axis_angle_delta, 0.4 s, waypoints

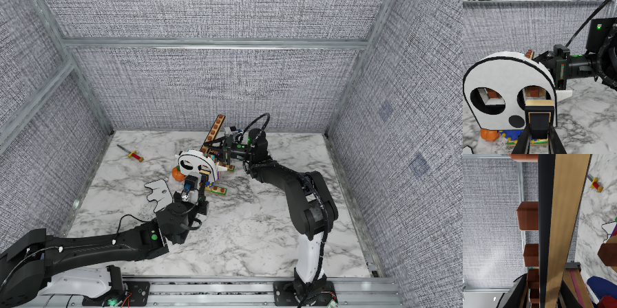R 420 19 250, 18 98 0, -1 1 -100, 27. L 268 31 252, 96 -28 -7, -29 -96 -6, 18. Camera -128 -60 869, 64 -1 -77, 0 -100 1

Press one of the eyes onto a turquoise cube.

right position: 0.0 0.0 0.0; rotation: -0.95 0.11 -0.31 0.5; gripper: 0.0
left position: 0.6 0.2 0.4; rotation: -0.87 -0.50 0.02 4.6; gripper: 0.0
